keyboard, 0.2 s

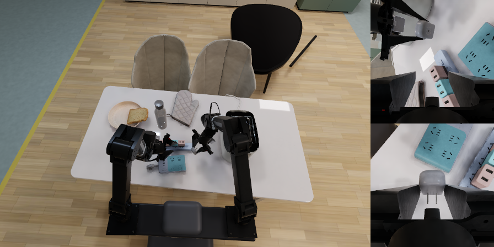R 78 1013 432, -42 86 -30, -53 4 85, 35. L -42 987 437, 72 60 35, -38 76 -52, 54. Camera 1131, 2 86 51, 100 -2 0

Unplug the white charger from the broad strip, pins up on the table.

R> d21 f6 w11 i5 e3 l13 x35 L> a3 f3 w15 k7 q7 j5 x1
